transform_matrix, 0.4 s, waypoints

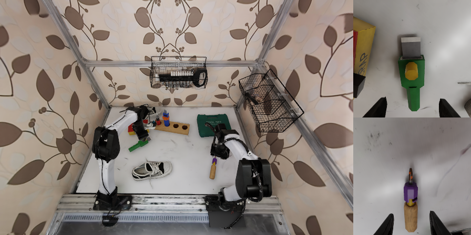R 242 -294 87, 1 -1 -100, -31 -95 1, 46. L 383 196 86, -5 6 -100, -82 -57 1, 63. Camera -123 -57 912, 63 1 -77, 1 -100 -1
right matrix: 0.952 -0.307 0.007 0.242 -0.307 -0.952 -0.008 -0.294 0.009 0.006 -1.000 0.087; gripper: 0.046
left matrix: 0.571 -0.819 -0.048 0.383 -0.817 -0.573 0.055 0.196 -0.073 0.008 -0.997 0.086; gripper: 0.063

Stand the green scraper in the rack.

right matrix: 0.952 -0.307 0.006 0.242 -0.307 -0.952 -0.010 -0.294 0.009 0.008 -1.000 0.087; gripper: 0.047
left matrix: 0.578 -0.807 -0.124 0.379 -0.790 -0.591 0.163 0.199 -0.205 0.003 -0.979 0.085; gripper: 0.064
